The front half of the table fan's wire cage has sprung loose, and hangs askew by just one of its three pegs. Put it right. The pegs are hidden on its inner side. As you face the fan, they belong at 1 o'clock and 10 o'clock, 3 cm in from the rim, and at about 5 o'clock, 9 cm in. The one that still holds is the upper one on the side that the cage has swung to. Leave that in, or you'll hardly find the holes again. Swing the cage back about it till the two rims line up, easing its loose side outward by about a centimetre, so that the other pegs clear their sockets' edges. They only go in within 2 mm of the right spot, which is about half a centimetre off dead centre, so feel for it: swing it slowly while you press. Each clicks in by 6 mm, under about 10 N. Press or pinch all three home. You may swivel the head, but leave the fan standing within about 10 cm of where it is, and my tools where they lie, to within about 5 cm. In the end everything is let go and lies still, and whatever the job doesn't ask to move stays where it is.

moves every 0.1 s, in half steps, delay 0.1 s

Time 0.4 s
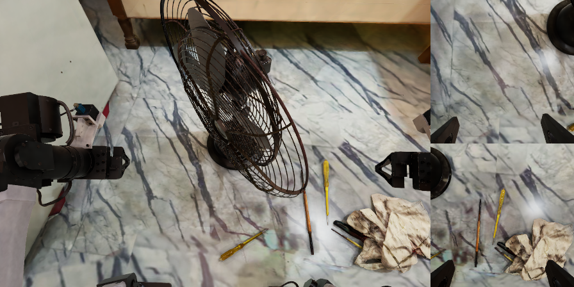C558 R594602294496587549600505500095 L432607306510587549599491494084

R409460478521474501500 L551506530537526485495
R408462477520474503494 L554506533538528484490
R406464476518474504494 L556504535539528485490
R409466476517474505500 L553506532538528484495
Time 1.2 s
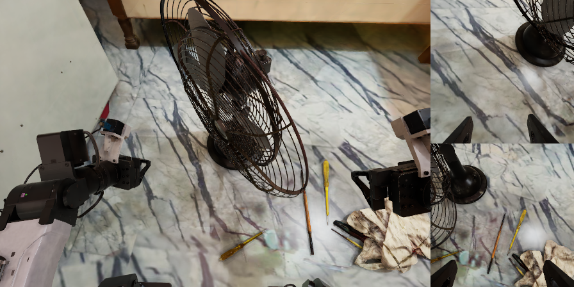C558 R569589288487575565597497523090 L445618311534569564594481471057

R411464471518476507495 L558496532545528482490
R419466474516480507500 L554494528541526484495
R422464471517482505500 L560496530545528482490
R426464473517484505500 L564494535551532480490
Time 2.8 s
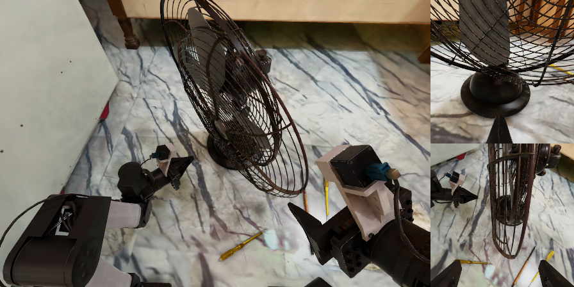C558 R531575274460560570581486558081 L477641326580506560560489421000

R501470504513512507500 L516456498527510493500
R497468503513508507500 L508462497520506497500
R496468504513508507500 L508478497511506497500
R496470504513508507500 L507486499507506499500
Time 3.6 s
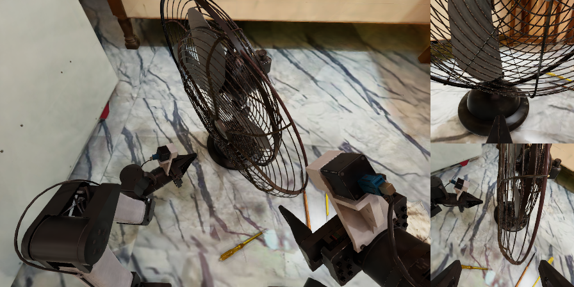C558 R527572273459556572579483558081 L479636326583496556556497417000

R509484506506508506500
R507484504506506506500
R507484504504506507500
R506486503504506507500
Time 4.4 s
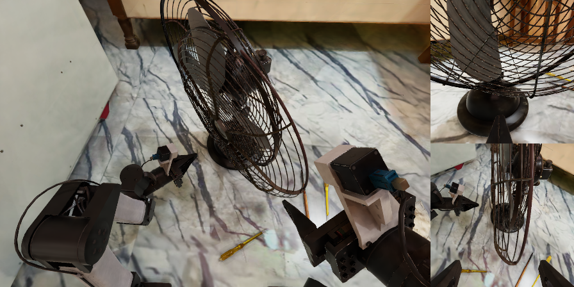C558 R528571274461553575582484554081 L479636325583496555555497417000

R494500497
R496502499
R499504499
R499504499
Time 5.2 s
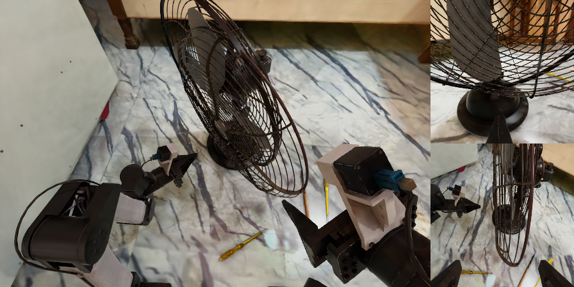C558 R528570274459552575582485555080 L479636325583496555555497417000

R485524544516488515489
R462510544523476520492
R452494532523472517495
R454488527521472515493
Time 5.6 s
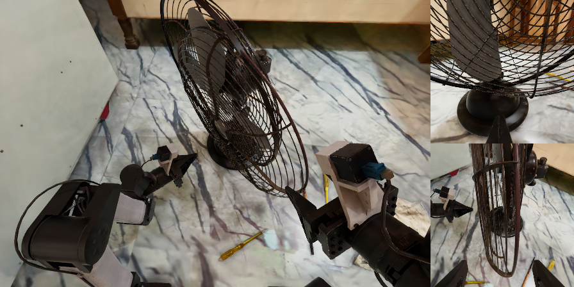C558 R530577281459548578584487552068 L479636325583496555555497417000

R462484524520478514494
R471492524517482514500
R475496517513486510500
R479494513511488508495
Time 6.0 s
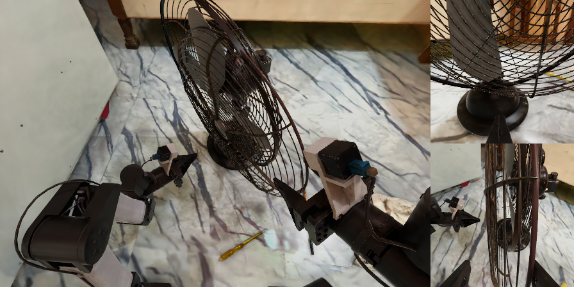C558 R525578285450539577580488558062 L479636326583496555555497417000

R480494512511490508495
R485498513509492508500
R487502516507492507500
R487502516507492507500
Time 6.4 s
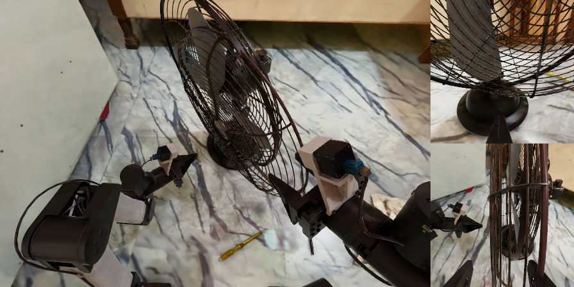C558 R523578287446534577578488561058 L479636326583496555555497417000

R489500511506494506500
R490498504504494504494
R493496501503496503494
R494498500501496501488
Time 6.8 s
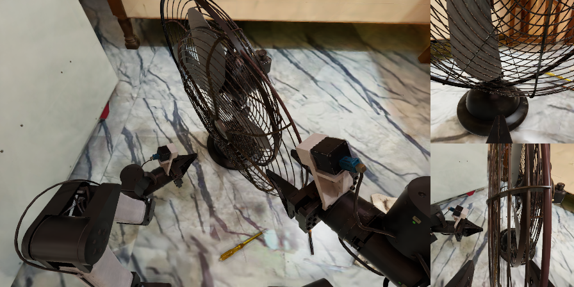C558 R522578289443531576577488562054 L479636326583496555555497417000

R497502500500498500488
R497504500500498500488
R499504501500500500488
R499502501499500501488
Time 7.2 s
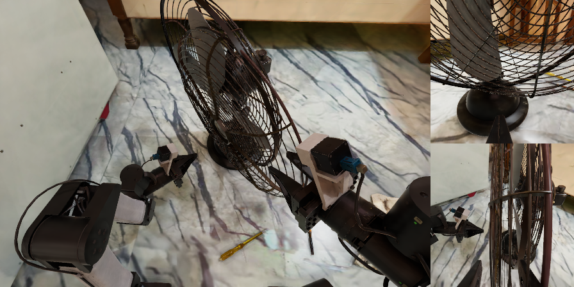C558 R522578289443530576577488563037 L479636326583496555555497417000

R500502500499500501488
R500500500500500500488
R499500499500500500488
R499500499500500500488
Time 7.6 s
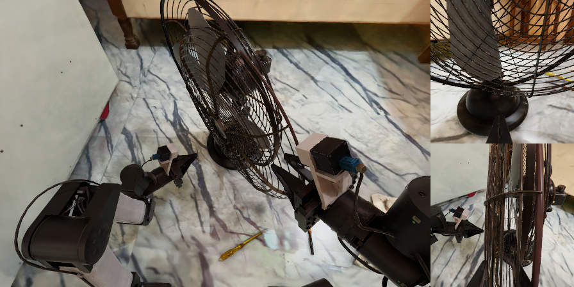C558 R522578289443530576577488563027 L479636326583496555555497417000

R499500499500500500494
R501500501500500500494
R501502501500500500494
R500500500500500500504
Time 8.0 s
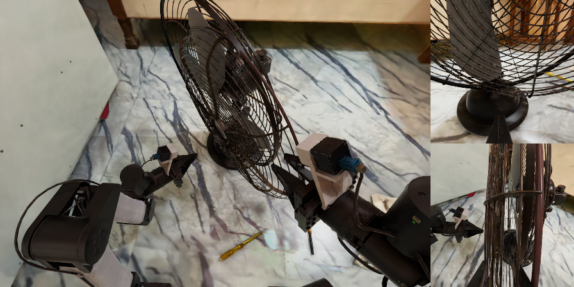C558 R522578289443530576577488563027 L479636326583496555555497417000

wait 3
R500500500500500500521
R500500500500500500521
R500500500500500500514
hold
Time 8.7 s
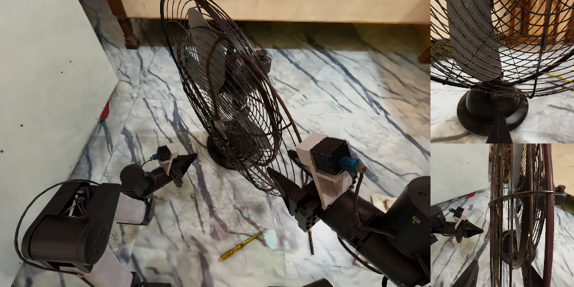C558 R522578289443530576577488563046 L479636326583496555555497417000

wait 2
R500506503
R500510506
R499512507
R499508507
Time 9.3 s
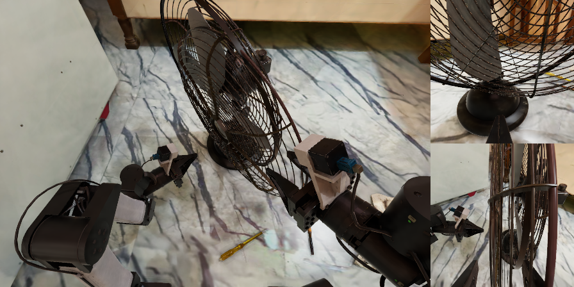C558 R521580289442531576577488563047 L479636326583496555555497417000

R501500504501500501494
R501496501503502500494
R501496501503502500488
R501496501503502500488
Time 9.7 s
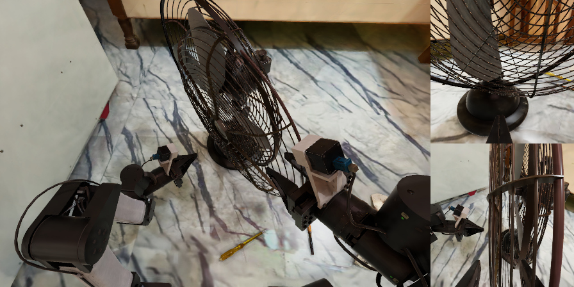C558 R521580290442531576577488563040 L479636326583496555555497417000

R503498503501502501488
R503498503500502500488
R501498501500502500494
R500498503500500500494
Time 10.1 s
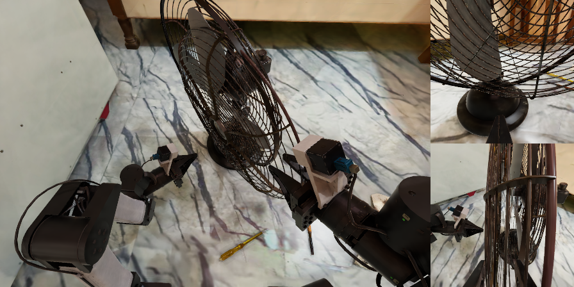C558 R521580290443531576577488563032 L479636326583496555555497417000

R501498501500500500494
R501498501500500500504
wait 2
R499508507
R496518513
R495526520500496503500
R493534524
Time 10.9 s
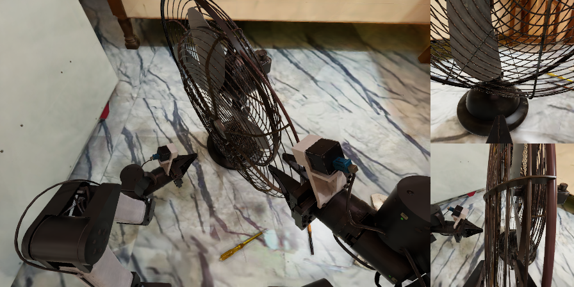C558 R521581290442530576577488563032 L479636326583496555555497417000

R492536523
R489534523499496501500
R489534526
R489536526496496501500
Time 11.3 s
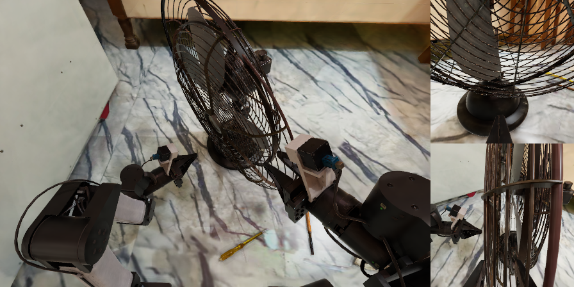C558 R520585294441528575576488564032 L479636326583496555555497417000

R486536528496494501500
R485538530496494501500
R485536530497496503500
R485532527
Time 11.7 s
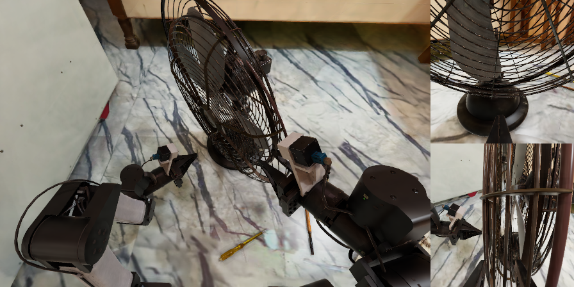C558 R519589297439528574575488566032 L479636326583496555555497417000

R488526521499498504500
R492520517
R493520516499500504500
R493520516500500506500
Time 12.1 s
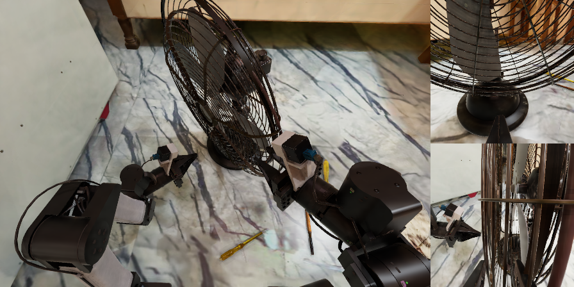C558 R517591300438527574574488566032 L479636326583496555555497417000

R490520519501500507500
R490520519501500507500
R493518513499500507500
R494514509497500506500
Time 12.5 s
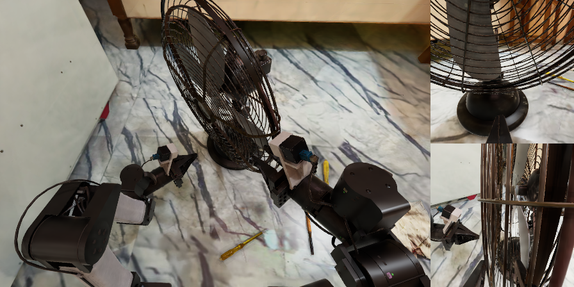C558 R517593302438523575574486566032 L479636326583496555555497417000

R496512504496500504500
R496510504496500504500
R496510504493500504500
R496510504493500504500
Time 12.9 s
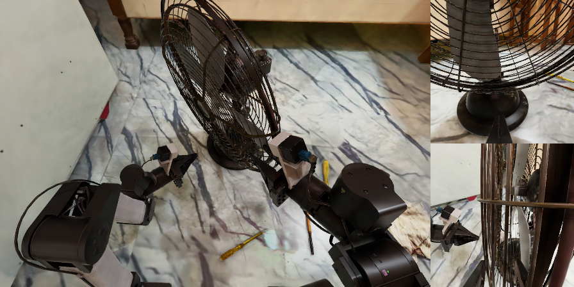C558 R516593302437522575574486566032 L479636326583496555555497417000

R497510503494500503500
R499508501
R500508500
R500506500
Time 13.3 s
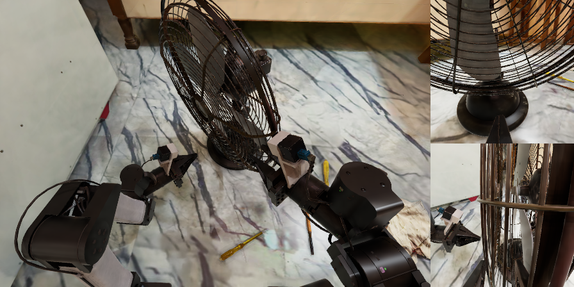C558 R516593302436522574573488567032 L479636326583496555555497417000

R501506501
R501506501
R501506501
R503506500
R503506500
R503506500
R500504500
R500504500
R500504500
R503504500
R501504499
R501504499
R500504500
R501504501
R503504500
R500504500 L509498506503504500504
R499502499499500501500 L519496510503508500500
R497502500 L527494515504512499500
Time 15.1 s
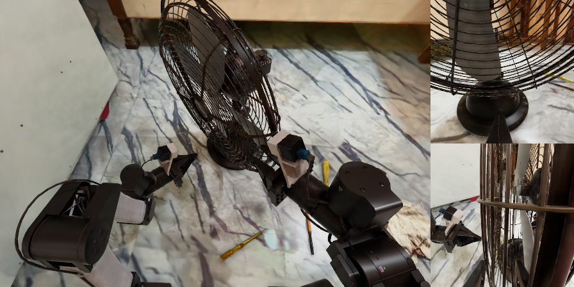C558 R515593302436522573573489567032 L480636326583496555555497417000

L531492514503514497500
R496504504503500503500 L531494514501514499500
R494508509506500506500 L531494511500514497500
R493510513507500507500 L530494512500514497500
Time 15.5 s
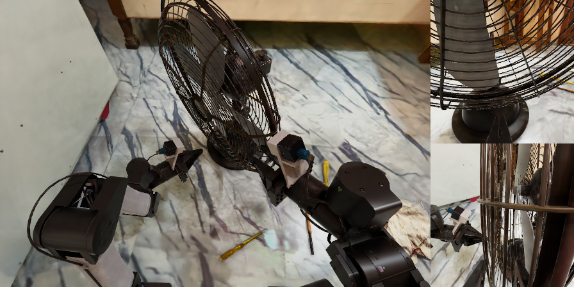C558 R515594303436522573573489567032 L484635329586494550550499413000

R492510514510500507500 L530500512497514497500
R492510514510500507500 L530500512497514497500
R492510514510500507500 L531498511499514499500
R496506510507502504500 L527500510497512497500
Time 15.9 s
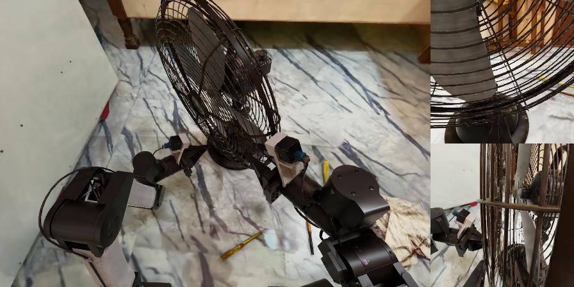C558 R514595305435516574573489567032 L489633332589491544545501411000

R499504507 L523502508496508499500
R500502503 L517506508494504500500
R500502503503506500500 L517504508
L516504510
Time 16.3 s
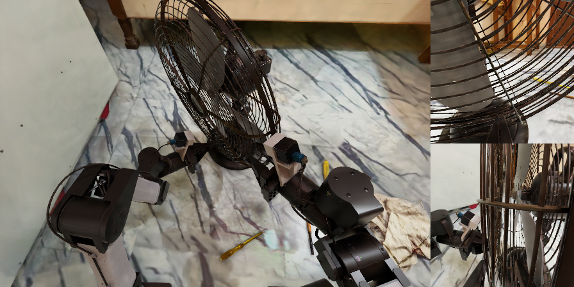C558 R513595305434514574573488567032 L492633333591491541541501409000

L517504511
R503500500500502500500 L514504508
R503498497 L513504507
R504498496499500499500 L514504505
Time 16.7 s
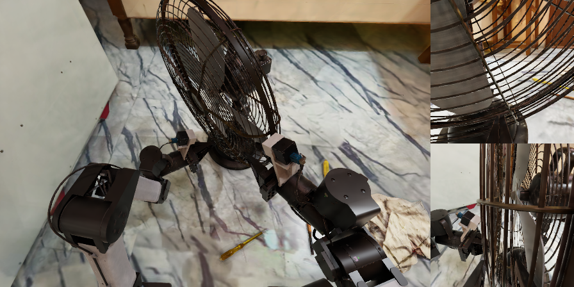C558 R513596306436513576575487565032 L493632333591491540540501409000

R504498496 L514506505
R504498496494500497500 L516506504
R503498494494500497500 L516506504
R501498493494500497500 L517506503
R503496491496500496500 L517506503
R504498493494500494500 L517506503
R506498491493500496500 L518506501
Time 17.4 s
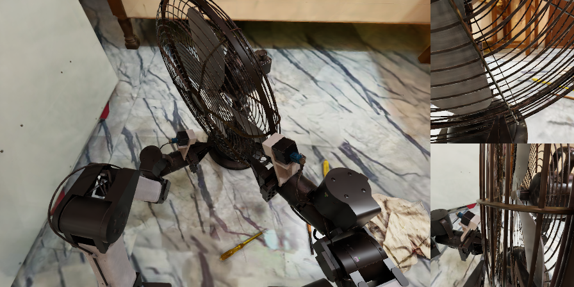C558 R513596306436514576575488565032 L494632333591491540540501408000

R506498491493500496500 L518506501
R504498490494500494500 L520506500
R506496489494500494500 L520506500
R506496489494500494500 L520506500
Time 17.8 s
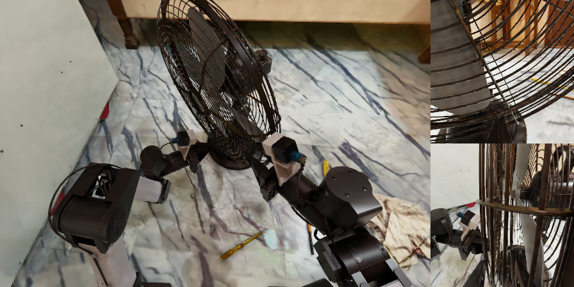C558 R513596306436516576575488565032 L494633333591491539540500408000

R504496490494500494500 L518506501
R504498490494498494500 L517506503
R503498491496498496500 L513504504
R503498491 L513504504
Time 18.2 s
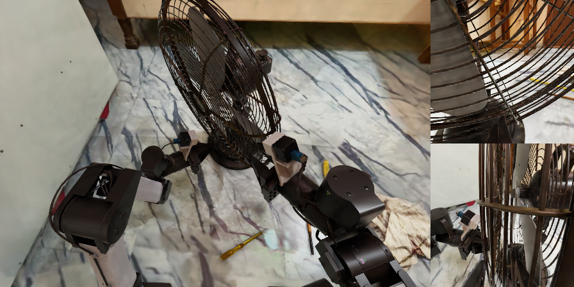C558 R514595305437517576575488565032 L495633333592491539539500408000

R503498491 L511504506
R501498493 L511504506
R500500492 L511504506
R500500492 L511504506
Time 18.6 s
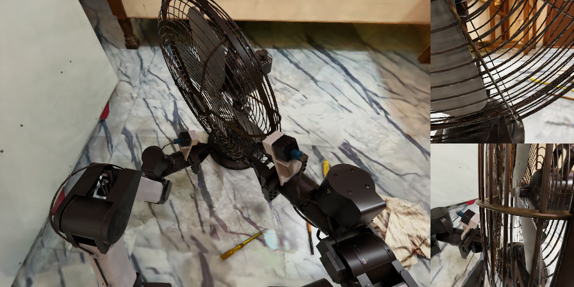C558 R514595305437518576575488565032 L495633332592491539539500408000

R500500492 L511504506
R499500496500500500514 L511504506
R499500499501502499513 L511504506
R496498499504504499509 L511504506
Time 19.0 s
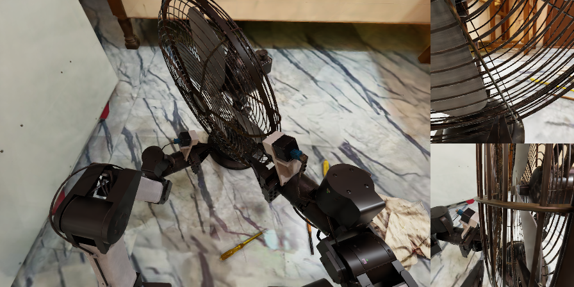C558 R514596305437519576575489565035 L495633332592491539539500408000

R496482501513504498500 L507504507
R504474482516502498500 L506504506
R517468463518500498500 L503504506
R525464446518498498500 L507504510
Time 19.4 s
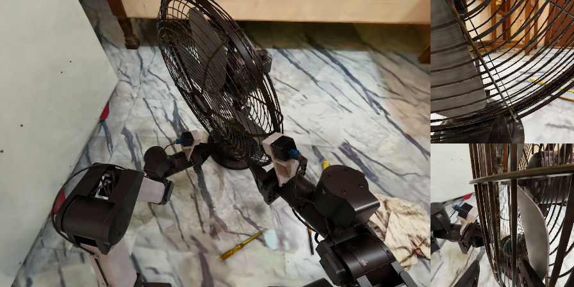C558 R516599304442524578578492561044 L497633333591492540540499408000

R526462439517496500500 L517504514
R515470442516496498500 L517504514
R505478449514498497500 L514504514
R490482459514506497494 L511502511
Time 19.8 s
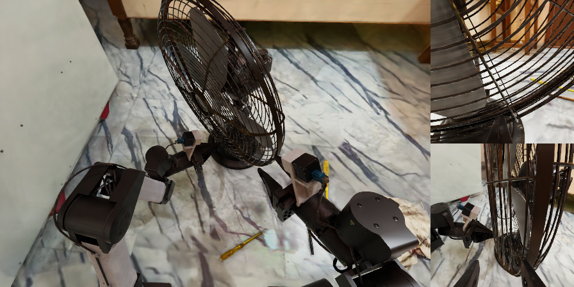C558 R521595295444520580581490558044 L498633333592492539540500408000

R483488469513516498494 L506502511
R483488480513526498488 L506502511
R496482490516538501488 L506502511
R504476504517546503488 L506502511
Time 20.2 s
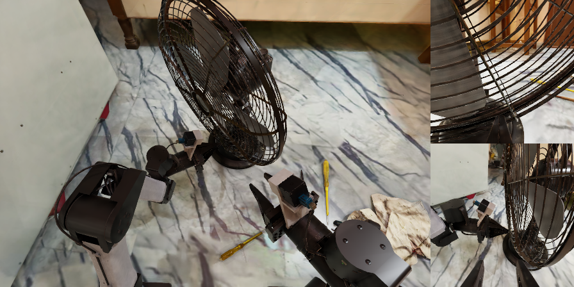C558 R515597288443522579579489560035 L498633333592492539539500408000

R506474511518552504489 L506502511
R499468535518554507488 L506502511
R489464551520554511490 L506502511
R482458567520552514492 L506502511
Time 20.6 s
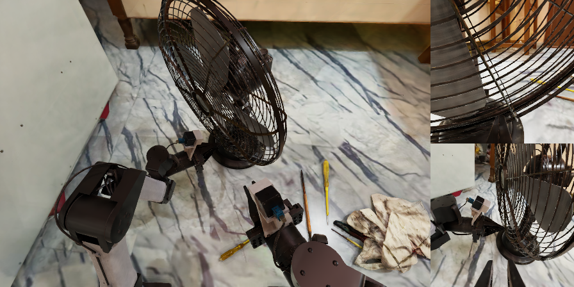C558 R511600288460523589588483544015 L498633333592492539539500408000

R478448565521544518495 L506502511
R474436555523534522500 L506500511
R482422536524522527500 L506500511
R486416528524518529495 L506502511
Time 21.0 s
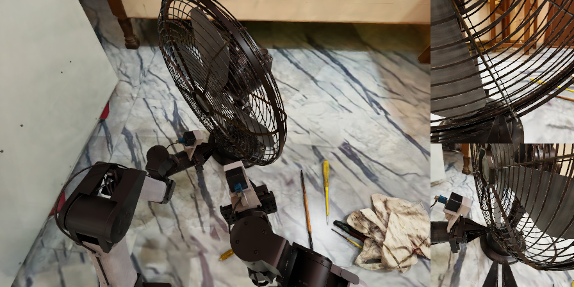C558 R507604298481524595594476524006 L498633333592492539539500408000

R486422526522514527495 L506502511
R482432527519512521500 L506502511
R482442524516510518500 L506502511
R485444519516508518500 L506502511
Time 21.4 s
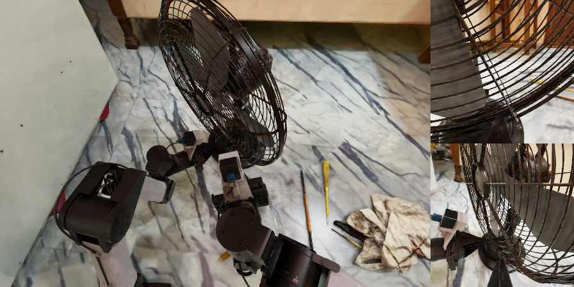C558 R505601301487520597596479517000 L498633333592492539539500408000

R487442519516508518504 L506500511
R487444519516508518500 L506500511
R486446520517508517500 L506502511
R489448517516506515500 L506502511
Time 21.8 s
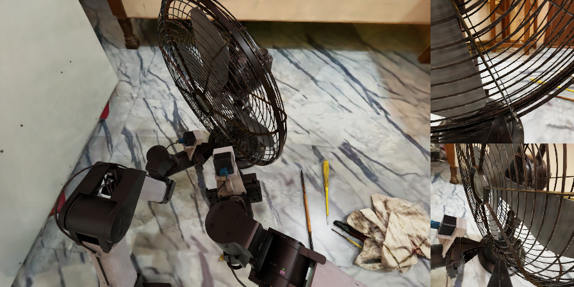C558 R503600304491518598597480513000 L498633333592492539539500408000

R492448511516504515500 L506502511
R496446507513502515500 L506502511
R497446506513502515500 L506500511
R494450506513500515500 L506502511
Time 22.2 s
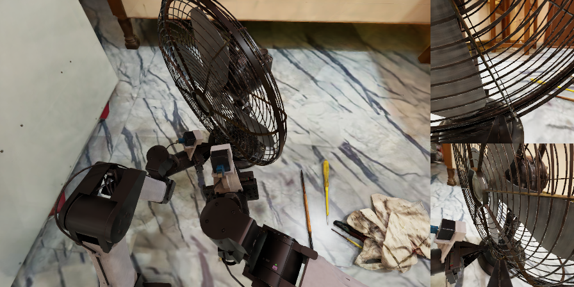C558 R503600305493517598598481510000 L498633333592492539539500408000

R496456504513500513500 L506502511
R496462504510500510500 L506502511
R497468503509500508500 L506502511
R497476503506500506500 L506500511
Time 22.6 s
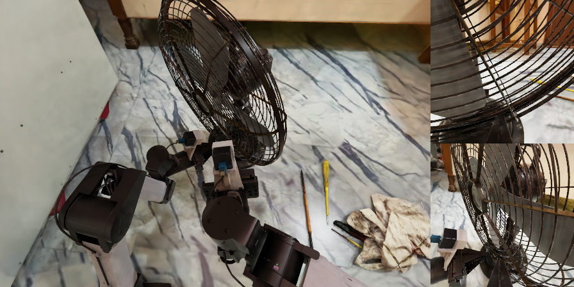C558 R502596305493514599598485509000 L498633333592492539539500408000

R499490501 L506500511
L506502511
L506502511
L506500511
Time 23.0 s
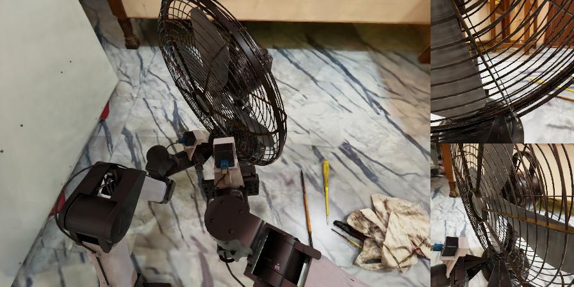C558 R502593306493511599599487509000 L498633333592492539539500408000

R499504499 L506502511
L506502511
R500504500 L506502511
L506500511
L506500511
L506502511
L506502511
L506502511
L506502511
R521498507499496499500 L480502497499498499514
R544492515500490500500 L456500485499498499509
R555490515500486500500 L432500473499496499512
R552492506500478500500 L415494461501496499505
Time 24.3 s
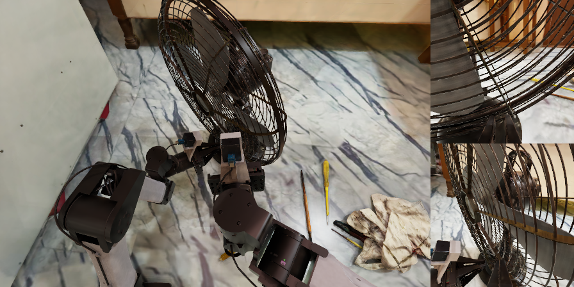C558 R507592308494511599599487508000 L496635332592493540540498408012

R537504500499468496500 L419466449507496499514
R542512499499466496500 L433434440513498498510
R551512499499468496500 L451410433514494500517
R551512499500470497500 L458406434513490501512
